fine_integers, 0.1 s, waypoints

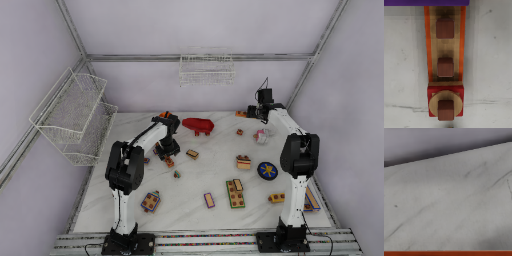R 591 -312 147, 65 -15 -75, -21 -98 1, 77. L 363 165 77, 0 0 -100, 50 -87 0, 55. Camera -127 62 878, 65 -1 -76, -2 -100 0
59141,-31215,14747,28459,-2983,10769,7686,36305,16458,7668,-30338,-8046,4,5515

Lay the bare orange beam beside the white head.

49129,-29753,14105,27219,-6077,10657,3585,36306,16454,7589,-30348,-8043,-13,5528
